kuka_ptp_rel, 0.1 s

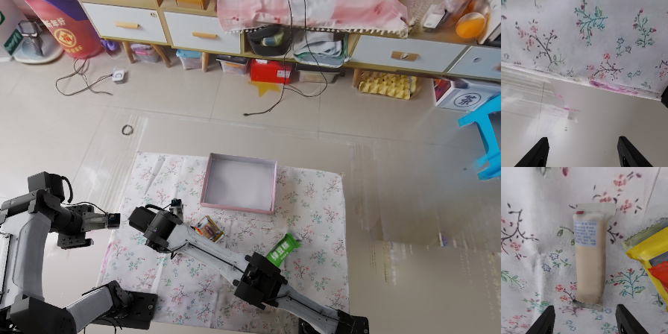R joints 69 149 144 -81 0 59, 185 167 48, 2 6 -100, 17 -98 -5, 56. L joints 29 76 59 -74 0 105, 180 410 124, -1 0 -100, -97 -24 0, 62. Camera 70 -48 920, 41 3 -91, 10 -99 2

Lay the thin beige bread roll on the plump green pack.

R: PTP_REL {A1 0.04, A2 0.03, A3 0.08, A4 -0.07, A5 0.00, A6 0.03}
R: GRIP(55.2)
L: GRIP(63.1)
